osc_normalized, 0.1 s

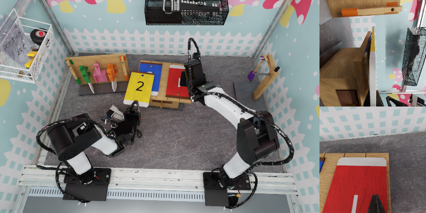R 444 -138 195, 82 4 -57, -1 -100 -9, 0. L 304 107 147, 99 -10 -3, 3 -4 100, 4. Camera -139 -19 922, 48 2 -87, 4 -100 0

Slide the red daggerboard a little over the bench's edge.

[0.005, 0.058, -0.016, -0.015, 0.025, 0.016, 1.00, 0.000, 0.001, -0.002, 0.000, 0.000, 0.000, 1.00]
